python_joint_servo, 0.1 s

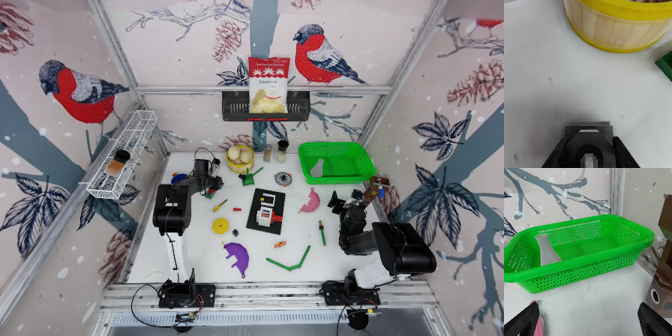R joints -2 90 12 70 15 6, 361 -357 121, 95 -28 -15, -29 -95 -8, 93. L joints -2 120 76 -8 15 15, 515 244 35, 58 -27 -77, -39 -92 3, 40. Camera -127 74 901, 65 -1 -76, -1 -100 1
right.servo_j([-0.031, 1.563, 0.204, 1.215, 0.254, 0.113])
right.gripper.move(0.093)
left.servo_j([-0.038, 2.086, 1.333, -0.148, 0.257, 0.255])
left.gripper.move(0.040)

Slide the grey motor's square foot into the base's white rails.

left.servo_j([-0.043, 1.983, 1.416, -0.293, 0.320, 0.328])
left.gripper.move(0.000)
